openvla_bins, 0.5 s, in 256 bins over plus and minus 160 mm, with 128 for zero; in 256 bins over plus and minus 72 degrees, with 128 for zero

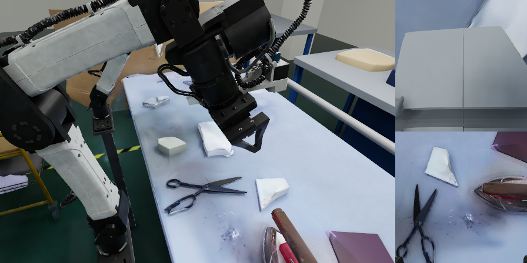R 81 -2 452, 45 62 64, 33 55 -77, 94. L 44 -125 921, 13 88 45, -65 42 -63, 81. Camera 570, 0 -81 -59

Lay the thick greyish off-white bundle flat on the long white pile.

128 128 128 128 128 128 255 142 172 116 120 164 147 206
